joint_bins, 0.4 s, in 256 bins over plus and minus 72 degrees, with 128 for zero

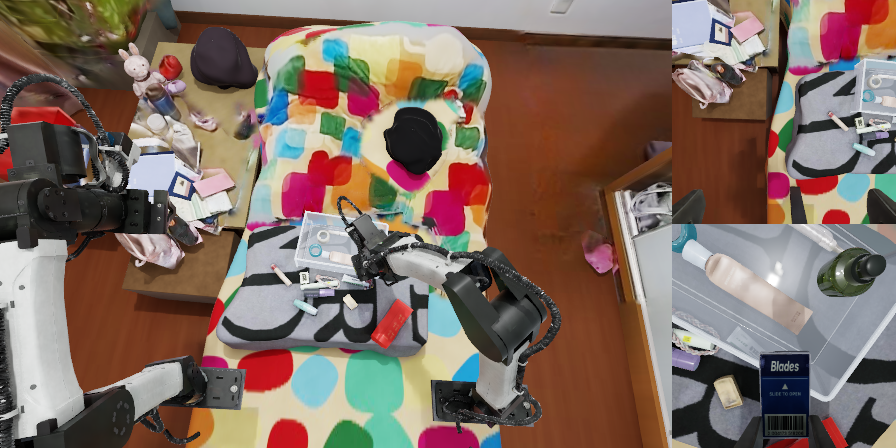R joints 40 118 66 -27 5 15, 309 -70 133, 21 6 -98, 41 -91 3, 26. L joints 13 77 98 -84 6 11, 276 352 478, 45 -1 -89, -1 -100 0, 94. Camera 26 17 1016, 41 1 -91, 5 -100 1

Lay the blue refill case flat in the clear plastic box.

121 144 150 123 113 76 41 128 128 128 128 128 128 255
